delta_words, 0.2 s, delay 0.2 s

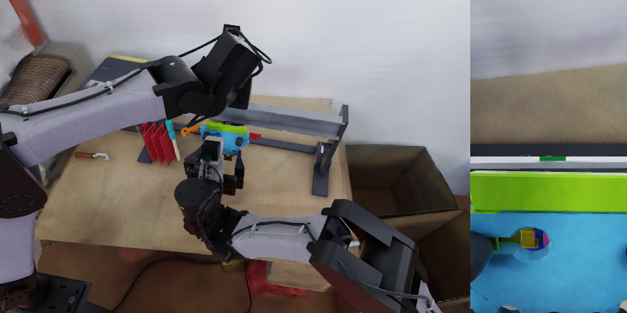R -33 533 393, 19 5 98, 98 0 -19, 81. L -6 423 500, 18 53 83, 98 1 -22, 24. Camera 673, 0 81 58, 100 0 0

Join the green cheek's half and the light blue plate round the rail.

R right 4 down 3 away 19 tipaway 1 close 14 L tipaway 0 close 14
